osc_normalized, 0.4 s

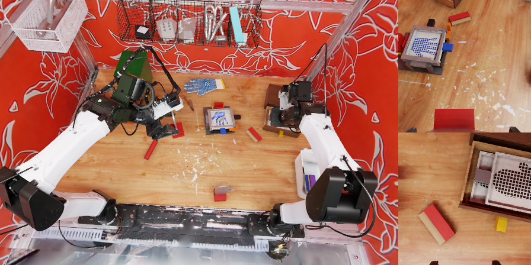R 366 -307 169, 50 0 -87, 1 -100 1, 40. L 263 79 254, 23 -72 -66, -96 -29 -2, 69. Camera -118 -13 857, 50 1 -86, 6 -100 2

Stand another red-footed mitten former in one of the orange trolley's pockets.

[0.000, 0.000, 0.000, 0.000, 0.000, 0.000, 0.13, 0.475, 0.606, 0.040, -0.076, -0.072, 0.721, 0.39]
